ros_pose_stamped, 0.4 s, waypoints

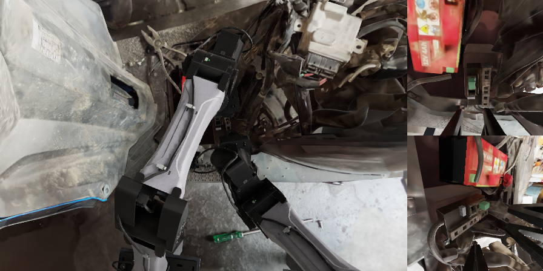R 361 60 74, 73 20 -65, 63 15 76, 0. L 409 98 95, -1 -4 -100, 24 -97 4, 26. Camera 229 69 785, 17 8 -98, 11 -99 -6
right_pose: {position: {x: 0.3607, y: 0.0597, z: 0.0743}, orientation: {x: 0.559, y: 0.716, z: 0.336, w: 0.250}}
right_gripper: {position: 0.0000}
left_pose: {position: {x: 0.4094, y: 0.0982, z: 0.0950}, orientation: {x: 0.993, y: 0.119, z: -0.008, w: 0.019}}
left_gripper: {position: 0.0258}

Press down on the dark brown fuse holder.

right_pose: {position: {x: 0.3762, y: 0.0655, z: 0.0590}, orientation: {x: 0.565, y: 0.715, z: 0.326, w: 0.251}}
left_pose: {position: {x: 0.4145, y: 0.0997, z: 0.0714}, orientation: {x: 0.992, y: 0.124, z: -0.027, w: 0.010}}
left_gripper: {position: 0.0255}
